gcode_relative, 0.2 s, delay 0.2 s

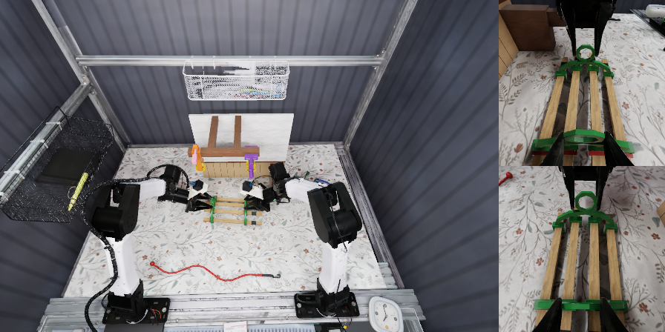R 354 -54 71, 3 81 -59, 100 -4 0, 34. L 365 94 67, -4 -92 -40, -100 4 2, 33. Camera -131 -53 891, 64 -2 -77, -2 -100 0

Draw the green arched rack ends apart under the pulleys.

T1 G91 G1 X2.4 Y-2.4 Z0.6 A-0.2 B0.1 C0.5 S0.0
T2 G91 G1 X0.6 Y5.2 Z-0.3 A0.1 B0.1 C0.2 S0.0
